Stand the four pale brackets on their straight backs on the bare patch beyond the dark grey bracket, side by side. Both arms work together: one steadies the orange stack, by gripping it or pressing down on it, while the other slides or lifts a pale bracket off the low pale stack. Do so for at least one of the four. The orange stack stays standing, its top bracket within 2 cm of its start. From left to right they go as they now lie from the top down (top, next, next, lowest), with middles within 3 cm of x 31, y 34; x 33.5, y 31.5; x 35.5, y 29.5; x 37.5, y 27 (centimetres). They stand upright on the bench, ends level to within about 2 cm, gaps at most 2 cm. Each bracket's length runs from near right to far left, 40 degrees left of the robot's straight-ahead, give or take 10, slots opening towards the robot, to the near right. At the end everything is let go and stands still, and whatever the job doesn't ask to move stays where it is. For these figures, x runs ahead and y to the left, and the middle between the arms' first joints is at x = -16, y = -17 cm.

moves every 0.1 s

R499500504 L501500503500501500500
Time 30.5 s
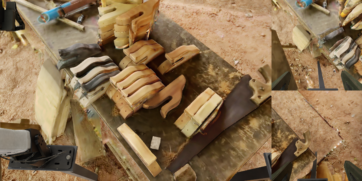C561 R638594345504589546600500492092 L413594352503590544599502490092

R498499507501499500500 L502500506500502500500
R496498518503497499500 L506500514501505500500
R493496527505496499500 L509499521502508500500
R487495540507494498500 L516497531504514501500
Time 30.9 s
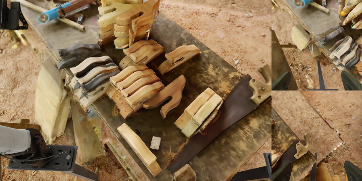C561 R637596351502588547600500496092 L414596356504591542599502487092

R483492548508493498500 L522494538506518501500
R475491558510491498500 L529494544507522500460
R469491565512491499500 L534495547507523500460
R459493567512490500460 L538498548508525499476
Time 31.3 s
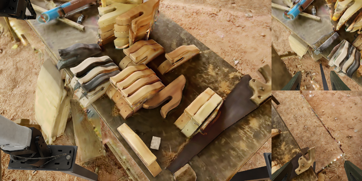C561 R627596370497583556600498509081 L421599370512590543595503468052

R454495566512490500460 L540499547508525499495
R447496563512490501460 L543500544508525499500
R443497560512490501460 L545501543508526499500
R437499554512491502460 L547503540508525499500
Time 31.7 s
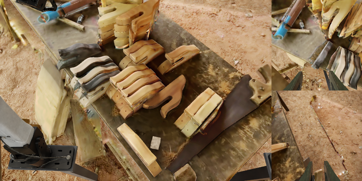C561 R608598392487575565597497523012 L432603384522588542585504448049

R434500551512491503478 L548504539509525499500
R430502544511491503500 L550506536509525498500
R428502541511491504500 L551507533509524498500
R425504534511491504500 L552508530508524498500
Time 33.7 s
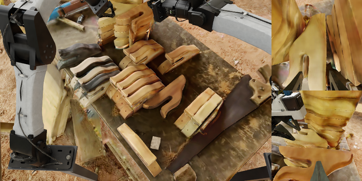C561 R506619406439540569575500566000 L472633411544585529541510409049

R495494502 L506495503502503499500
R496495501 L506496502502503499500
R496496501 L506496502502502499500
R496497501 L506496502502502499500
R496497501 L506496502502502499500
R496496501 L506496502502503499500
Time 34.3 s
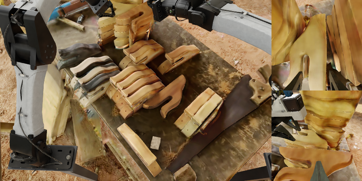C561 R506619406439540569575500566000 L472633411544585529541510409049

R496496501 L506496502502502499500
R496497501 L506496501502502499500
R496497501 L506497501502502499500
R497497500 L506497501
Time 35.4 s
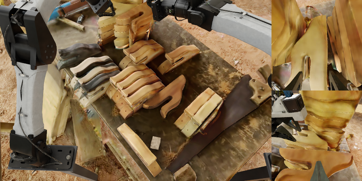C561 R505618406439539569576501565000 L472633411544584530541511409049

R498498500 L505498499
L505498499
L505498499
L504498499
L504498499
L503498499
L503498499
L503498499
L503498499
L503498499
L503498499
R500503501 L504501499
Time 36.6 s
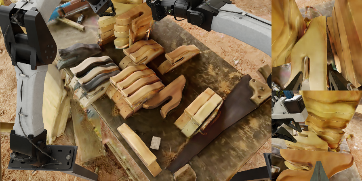C561 R505618406439538570576501565000 L473633412545584531541511409049

R501507502 L505503498500502500500
R501515504498500499500 L506509498498502500500
R503525505497500497500 L507515499496502500500
R504531506496500496500 L507520500495502501500
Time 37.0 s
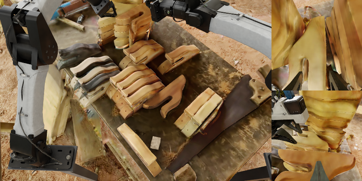C561 R504621407439538570576501565000 L474635411544585529540510409049

R506531507496500496500 L507522501495502500500
R506524506497500497500 L507514502
R506519504497500497500 L506506502
R506512504 L505500502
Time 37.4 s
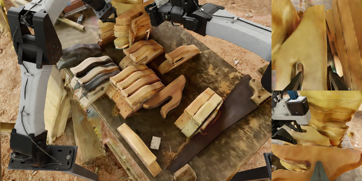C561 R504626407440541569576501565000 L474641411544586525539507408049

R505512503 L505499502
R506512503 L505499501
R506512503 L505499501
R506512503 L504499501
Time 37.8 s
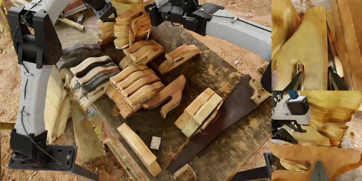C561 R504626407440541569576501565000 L474641412544586525539507408049

R506512503 L505499501
R506512503 L505499501
R506512503 L504499501
R506512503 L504499501
R506511503 L505499501
R506511503 L504499501
R506511503 L504499501
R506511503 L504499501
R506511503 L504499501
R505511503 L504499501
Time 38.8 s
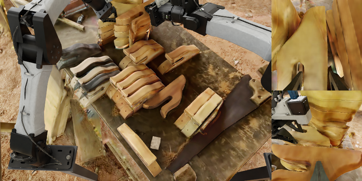C561 R504626407439541568575502566000 L474641412544586525539507408049

R505510503 L504499501
R504510502 L504499501
R504510503 L504499501
R504510503 L504499501
R504510503 L504499501
R504510503 L504499501
R504510503 L505499501
R504510503 L504499501
R504510502 L504499501
R504510502 L504499501
R504512502 L504499501
R504514502 L504499501
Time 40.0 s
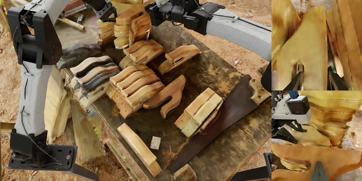C561 R504626407439541568575501566000 L474641412544586525539507408049

R504514502 L504499501500501499460
R504514502 L504499501500501499460
R504514502 L505500501500501499468
R504514502 L505499501500501499467
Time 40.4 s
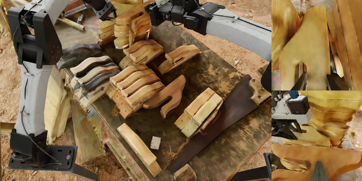C561 R504626407439541568575501566000 L474641412544586525539507408033

R504514502 L504499501500501499467
R504515502 L503490500501501499490
R504514502 L501481499503501498490
R504514501 L499468499505501498490
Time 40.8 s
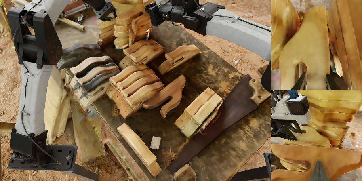C561 R504626408439541568575501566000 L474640411543587525539506408033

R504514501 L497456498507501497490
R504514502 L495442497509500496490
R504514501 L493430499513500495490
R504514501 L493428497513497495490
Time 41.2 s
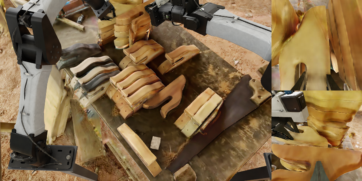C561 R504626408439541568575501566000 L474637409543587524539506408033

R504514501 L493431495513495495490
R504511502499501499500 L491443489510490496490
R504509502 L489458484506486497490
R503480502505501504500 L487469481502484497490
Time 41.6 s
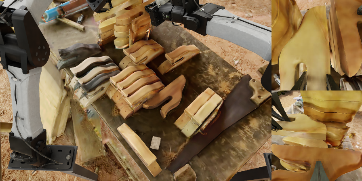C561 R504626408439540568575502566000 L471626406542584534546512412033

R502450503511501509500 L487472481501483497490
R502422500516501513500 L489470482502483497490
R502393495521501517500 L491468482503483497490
R491398484524500511500 L492467481504483496490
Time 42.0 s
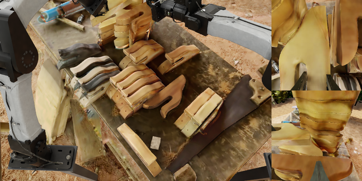C561 R505621412438529573577500564000 L469624401536585538559510420033

R484408473525501503500 L491467480503482496490
R472428460529503491540 L490468480503481497490
R458444446532505482540 L489469481503481497490
R451455431534506474540 L489470481504481497490
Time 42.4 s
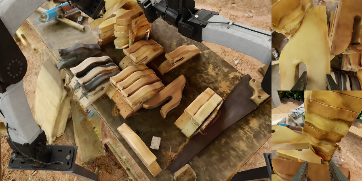C561 R498616405444519581577475559044 L467621394530586542571509430033

R453459427536509469524 L488470481504480497490
R465465427534512466514 L487470481504480497490
R475466428533515465500 L487471481504480497490
R484476426530517463500 L486472481504480497490
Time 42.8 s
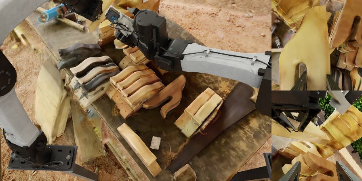C561 R483618382455511589562432539063 L465617389524585546581508443033

R488480422527518462500 L486474480503480497490
R494487416523519460500 L491477476502478497490
R498492412521520459500 L497480473502477497490
R504496417516519462500 L506483470503476497490
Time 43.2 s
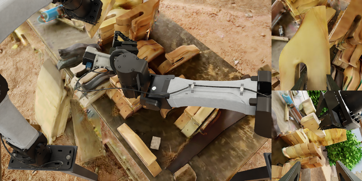C561 R478620357471503596530405511063 L466615381516586548590507457033

R509499423512518464500 L510485469503474497490
R512493442509515474500 L512487471503474498490
R513487457506512483500 L511488474504474498490
R509483473504507491500 L511488476505474497490
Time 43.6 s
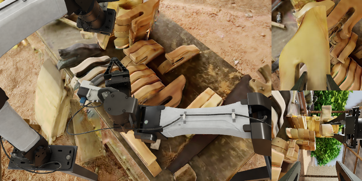C561 R480625340484500599499400500063 L475616371507588547596507473033

R506480482502504498500 L511488477505474497490
R501479489501500502500 L512489478505474497490
R497479492501498505500 L514489482506474497490
R496478491501497506500 L513487491508477496490
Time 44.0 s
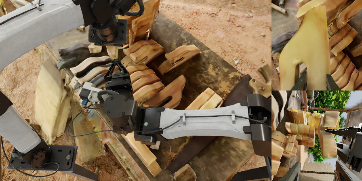C561 R482626340487500599494400499063 L481617361497589546599508491033

R496478490501497507500 L509487497508480496490
R496478491501497507500 L502486503508485497490
R496478491501497507500 L498484507508489498490
R496478490501497507500 L497485508507493499490
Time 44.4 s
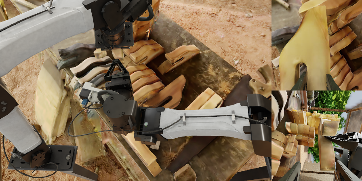C561 R482626340487500599493400499063 L483617359494588547600506502033

R496478490501497507500 L497485508506495499490
R496478491501497507500 L497486507506496500490
R496478491501497507500 L498487507506496500490
R496478490501497507500 L497487507505496500490
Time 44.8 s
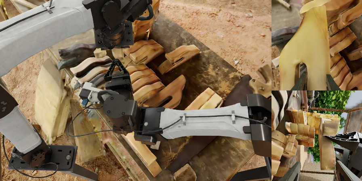C561 R482626340487500599493400499063 L483617360494588547600505503033

R496478490501497507500 L497487507505497500490
R496478490501497507500 L498487507505497500490
R496478491501497508500 L498487507505497500490
R496478491501497508500 L498487507506497500490
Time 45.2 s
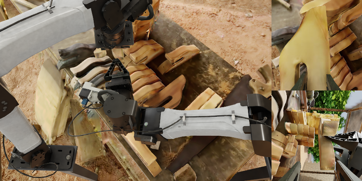C561 R482625340487500599494400499063 L483617360493588547600506504033

R496480491501497506500 L498487507505497500490
R496480491501497506500 L497487507505497500490
R496480491501497506500 L497487507505497500490
R496480491501497506500 L498487506505497500490
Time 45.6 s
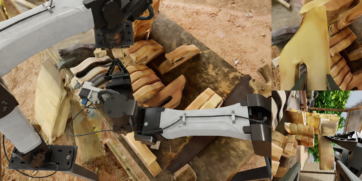C561 R482625340487499599495400499063 L483617360493588547600506504033

R496481491501497506500 L498487507505497500490
R496481491501497506500 L498487507506497500490
R496481491501497505500 L498487507506497500490
R496482491500497505500 L497487506505497500490
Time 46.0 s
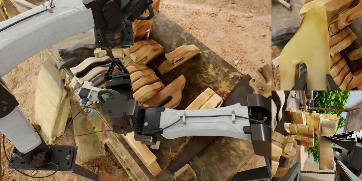C561 R482625340487499599495400499063 L483617360493588547600506504033

R496482491500497505500 L497487506505497500490
R496481491501497506500 L498487507506497500490
R496479491501497507500 L498487507505497500490
R496480491501497507500 L497487506505497500490
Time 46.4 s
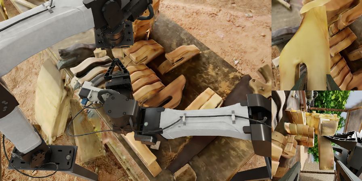C561 R482625340487499599495400499063 L483617360493588547600506504033

R496482491500497506500 L498487507506497500490
R496482491500497506500 L498487507506497500490
R496481491501497506500 L497487506505497500490
R496480491501497507500 L497488506505497500490
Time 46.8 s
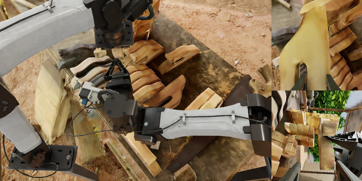C561 R482625340487499599495400499063 L483617360493588547600506504033

R496480491501497506500 L498487506505497499490
R496482491500497505500 L498487506505497499490
R496482491500497505500 L498488506505497500490
R496481491501497506500 L498487506505497500490
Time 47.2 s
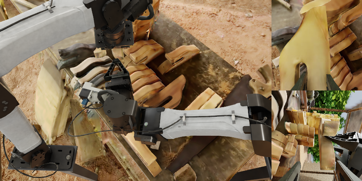C561 R482625340487500599493400499063 L483617360493588547600506504033

R496479491501497508500 L498487506505497499490
R496480491501497507500 L498487506505497499490
R496481491501497506500 L498488506505497500490
R496482491500497506500 L498488506505497500490
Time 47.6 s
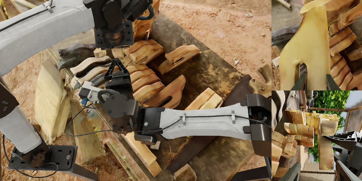C561 R482625340487499599495400499063 L483617360493588547600506504033

R496482491500497505500 L498488506505497499490
R496481491501497506500 L498488506505497499490
R496480491501497507500 L498488506505497500490
R496481491501497507500 L498487506505497500490
